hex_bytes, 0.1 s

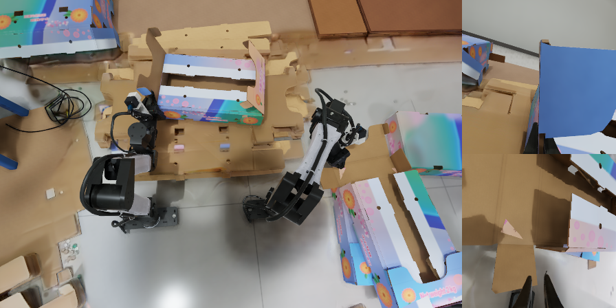R 385 808 280, 59 74 -32, 25 -54 -80, 11. L -260 791 529, 2 -13 99, 95 -30 -6, 3. Camera 1017, 3 93 36, 100 -3 0

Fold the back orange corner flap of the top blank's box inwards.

7547F18178B47F788AE40800800800800800800FFF
